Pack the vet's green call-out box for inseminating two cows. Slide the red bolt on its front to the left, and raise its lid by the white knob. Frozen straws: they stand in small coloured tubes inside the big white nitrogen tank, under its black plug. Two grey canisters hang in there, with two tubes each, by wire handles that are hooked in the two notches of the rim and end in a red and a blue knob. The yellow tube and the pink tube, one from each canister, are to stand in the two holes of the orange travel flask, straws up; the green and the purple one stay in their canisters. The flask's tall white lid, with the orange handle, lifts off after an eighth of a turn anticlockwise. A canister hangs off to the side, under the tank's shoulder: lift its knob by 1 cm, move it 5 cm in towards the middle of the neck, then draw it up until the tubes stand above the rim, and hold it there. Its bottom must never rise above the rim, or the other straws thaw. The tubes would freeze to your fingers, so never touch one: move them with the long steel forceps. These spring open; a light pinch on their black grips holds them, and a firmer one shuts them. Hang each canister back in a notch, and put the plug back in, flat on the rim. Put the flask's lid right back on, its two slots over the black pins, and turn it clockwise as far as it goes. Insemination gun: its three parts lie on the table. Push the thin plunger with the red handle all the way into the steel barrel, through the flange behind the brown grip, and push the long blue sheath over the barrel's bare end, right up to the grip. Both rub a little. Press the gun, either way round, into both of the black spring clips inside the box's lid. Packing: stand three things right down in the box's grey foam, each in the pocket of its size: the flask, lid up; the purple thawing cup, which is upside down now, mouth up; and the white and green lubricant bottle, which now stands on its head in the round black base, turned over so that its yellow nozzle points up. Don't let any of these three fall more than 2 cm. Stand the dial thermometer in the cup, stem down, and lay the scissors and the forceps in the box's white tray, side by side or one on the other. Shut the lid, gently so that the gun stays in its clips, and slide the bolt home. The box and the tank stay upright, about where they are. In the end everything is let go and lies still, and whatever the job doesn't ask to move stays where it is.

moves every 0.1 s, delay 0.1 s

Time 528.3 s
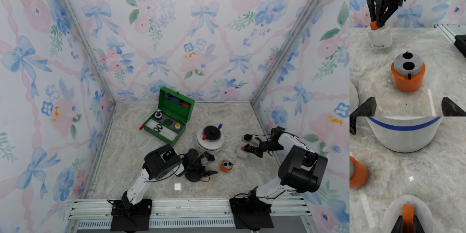C552 R608706347445580525539498592012 L564715325597525501501499400083

R502511499
R502511499
R502509499
R501504501
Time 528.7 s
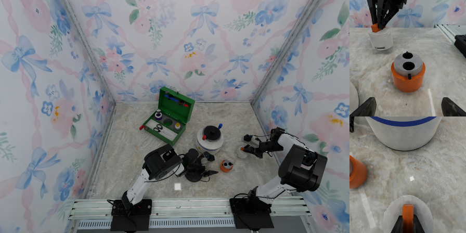C552 R608709347445580524540500592012 L564715325597525501501499400083

hold
hold
hold
R498499500
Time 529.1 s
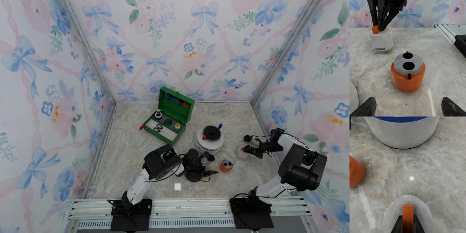C552 R609709347445580525540499592012 L564715325597525501501499400083

hold
hold
hold
hold
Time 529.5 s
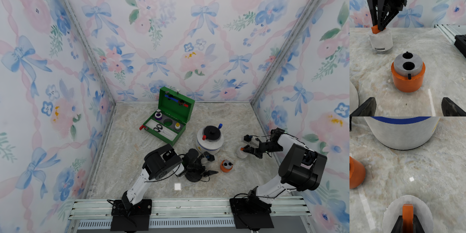C552 R608709347444579525540499591012 L564715325597525501501499400083

hold
R501502501
R501504503502500499490
R501508503
R501512502
R501511501500500500490
